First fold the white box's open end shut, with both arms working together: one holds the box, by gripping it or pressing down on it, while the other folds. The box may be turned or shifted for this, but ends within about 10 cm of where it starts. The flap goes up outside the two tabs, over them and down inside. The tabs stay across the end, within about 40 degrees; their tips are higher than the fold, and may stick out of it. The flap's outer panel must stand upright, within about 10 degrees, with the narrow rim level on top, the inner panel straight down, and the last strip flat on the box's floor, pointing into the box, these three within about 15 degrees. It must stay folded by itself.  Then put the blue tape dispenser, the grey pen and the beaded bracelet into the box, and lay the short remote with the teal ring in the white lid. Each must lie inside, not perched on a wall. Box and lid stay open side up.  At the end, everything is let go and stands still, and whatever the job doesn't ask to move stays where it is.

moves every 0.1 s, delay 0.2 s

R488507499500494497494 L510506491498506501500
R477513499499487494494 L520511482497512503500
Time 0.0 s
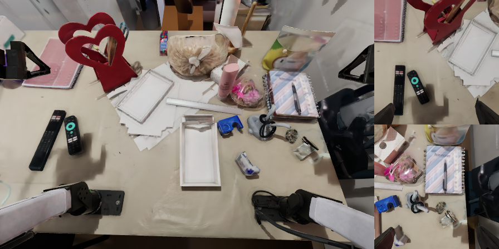C568 R591565303503588547600500494092 L412564307501588548600500498092

R457523499499476488487 L537519467495523506490
R446527499500468484490 L547522456494531508490
R440532498500464481485 L551525452494536509489
R442533500500463479489 L550527454493537510493
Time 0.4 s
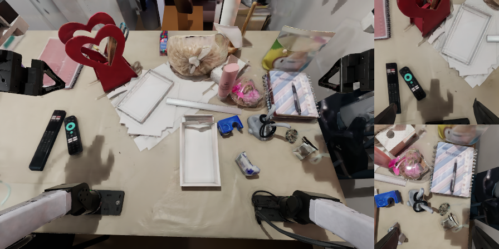C568 R581571304500589545599494512079 L421570300507591540598501482085

R443534501500463478484 L550529455493536511490
R444534503500463477489 L549530456493535510493
R444537504500463477484 L547530457493533510490
R444539505500462477489 L547530457493531509493
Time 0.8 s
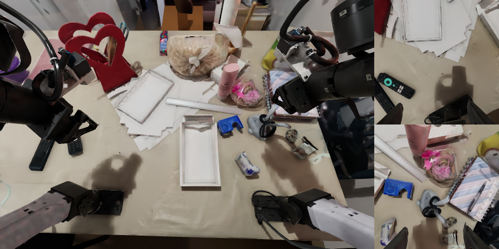C568 R557583304496589545582477552059 L441580284513596526579506439071

R444538505500462477485 L548530459493530509490
R443538505499461477489 L550531460492530509493
R449538504499460477484 L552533462491530509490
R453535505500459478489 L554534462491531508493
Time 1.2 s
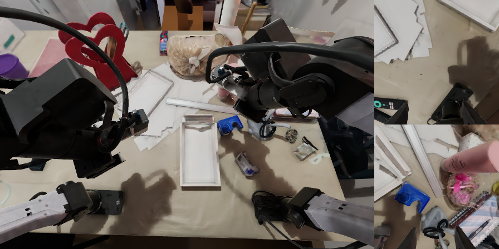C568 R536597305498591542547464580039 L458591269510599511545505411058

R460540508502469485493 L556536466491528507493
R463549509502479490500 L558538469492525505500
R480537504501489493500 L562538478494515502500
R495522498499494494500 L566536484497508499500
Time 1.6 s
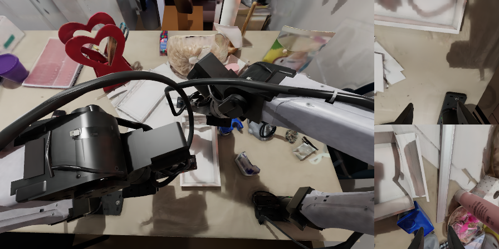C568 R519611307499591541509459591025 L477604258500600500512500401048

R499503500500497497500 L571535492498502497500
R498498502501498499500 L574535496499500497500
R498498502 L551521498499498497500
R498498501 L528506497499498497500
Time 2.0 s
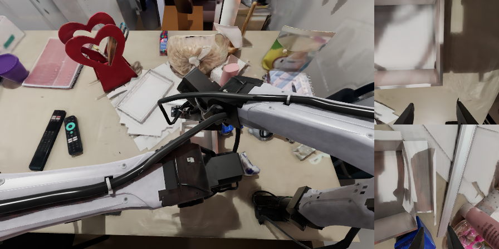C568 R516619307501592540502460591024 L498620254496600497500497400047

R498498501 L514493498499498496500
R498499501 L513491498499498495500
R498499501 L510494497499498496500
R498499501 L510494497499499496500
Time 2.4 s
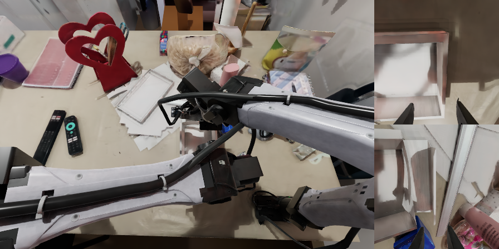C568 R516619307501591541500459591024 L505625254496600497500497400047

R498499501 L509494498499499497500
R498499501 L507496499
R498498501 L503499499
R498498501
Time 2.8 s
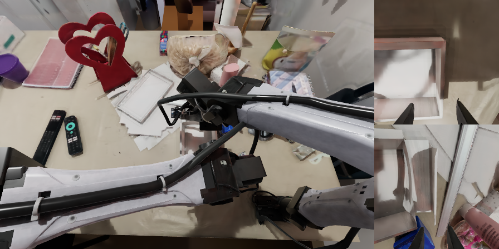C568 R516619307501591541500459591024 L508623253499600496501496400047

R499498501
hold
hold
R499503501 L497509500
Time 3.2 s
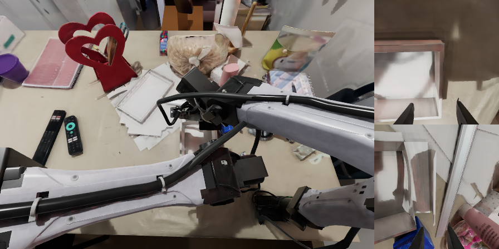C568 R516619307501591541500459591024 L508623253499600496502496400047

R499507502 L494516500
R499510503 L490529499
R500512503 L486538498500500504500
R502513503 L489533499500500504500
R503515503 L490525499499500505500
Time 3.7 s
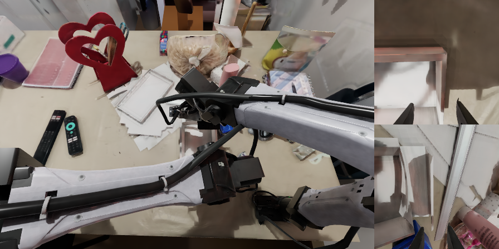C568 R514620309500591542500458591024 L509628253503600497501496400047

R505512501 L492521500500500504500
R505509499 L493522500
R506507498 L491518500500500503500
R506507498 L489513499500500504500
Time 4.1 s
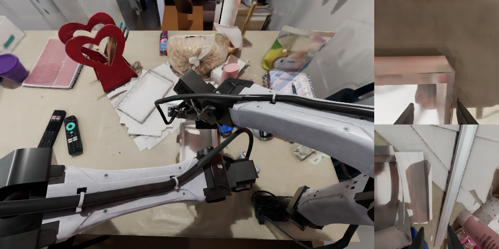C568 R513622310499591542500458591024 L510635253502600496501496400047

R506507498 L488511499500500504500
R506507498 L489511499500500504500
R506507497 L489511499500500504500
R506507498 L489511499500500504500
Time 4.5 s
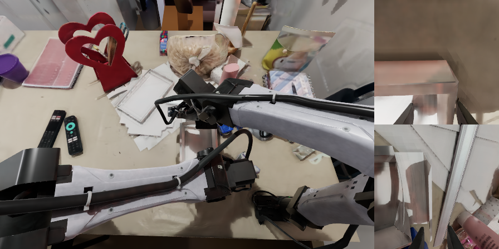C568 R513622310499591542500458591024 L510636253503600497501496400047

R504505498 L489511499500500504500
R502502500 L489511499500500504500
L489511499500500504500
L489511499500500504500
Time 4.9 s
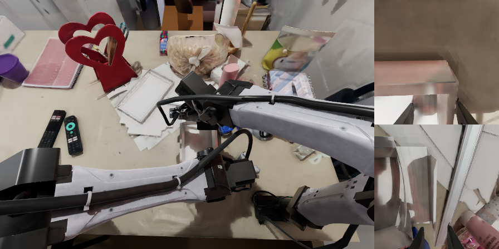C568 R514624309501591541499459591024 L510636253503600497501496400047

L489511499500500504500
L489511499500500504500
R500500499500499500476 L489511499500500504500
R500500499500499500476 L489511499500500504500
R500500500500499500494 L489511499500500504500
L489511499500500504500
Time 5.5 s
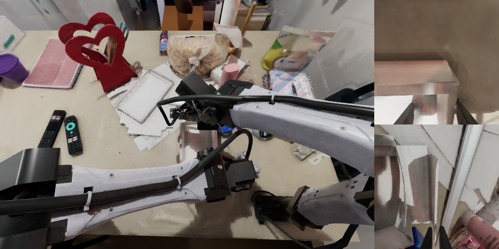C568 R515624309501591541499459591004 L510636253503600497502496400047

L488511499500500504500
L489511499499500504500
L489511499499500504500
L489511499500500504500
R500496498 L489511499500500504500
R500493496498499499498 L489511499500500504500
R500491493 L489511499500500504500
R499489491497499500498 L488511499500500504500
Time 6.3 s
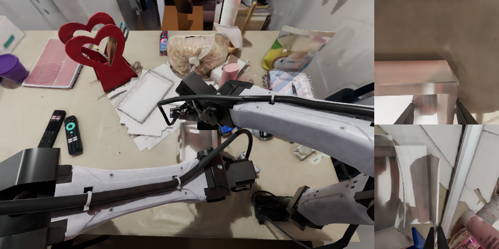C568 R515624309501591541500459591002 L510636253503600497502497400047

R498488494 L488511499499500504500
R497487498 L488511499499500504500
R497487501 L488511499499500504500
R498487502503499500498 L487511499499500504500
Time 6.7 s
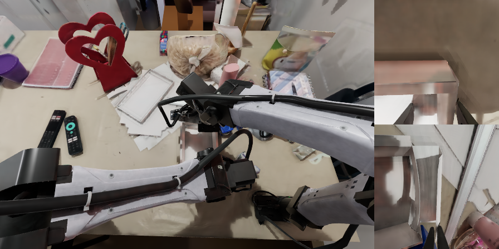C568 R515625307501593536500464593002 L510636253503600497502497400047

R498486503503500500498 L487511499499500505500
R498486503503500500498 L487511499499500505500
R498487504504500500498 L488511499499500505500
R498490504504500500498 L488511499499500505500
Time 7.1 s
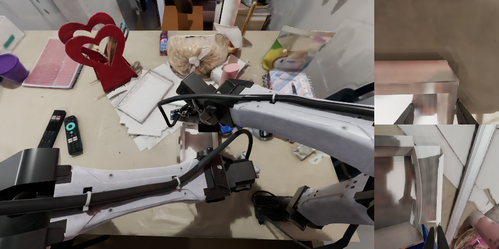C568 R515624306501594535500465594002 L510636253503600497502497400047

R498493503503500500498 L488511499499500505500
R498496502 L488511499499500505500
R498498501 L488511499499500505500
L488511499499500505500
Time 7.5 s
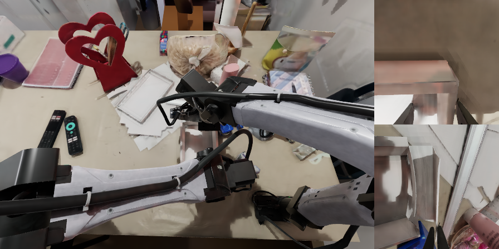C568 R515622307501593537500463593002 L510636253503600497502497400047

L488511499499500505500
R499499492498500501498 L488511499499500505500
R499499485496500501498 L488511499499500505500
R499500479493500501498 L488511499499500505500
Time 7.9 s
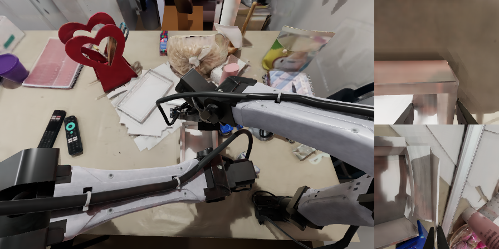C568 R515621307501592538500462592002 L510636253503600497502497400047

R499503476491500501499 L488511499499500505500
R499507477490500501498 L488511499499500505500
R499510478490500501499 L488511499499500505500
R499514481491500501499 L488511499499500505500
